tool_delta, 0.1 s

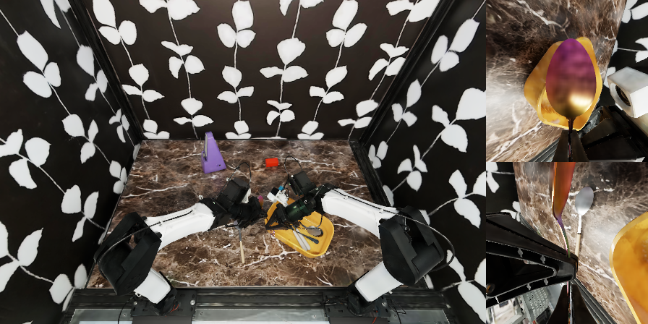R 95 756 331, -75 63 -21, 61 78 15, 2. L 80 749 370, 74 64 18, 61 -77 20, 3. Camera 877, 1 77 63, 100 -1 0

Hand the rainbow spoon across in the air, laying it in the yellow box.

R500499499500500501498 L500501500499500500523
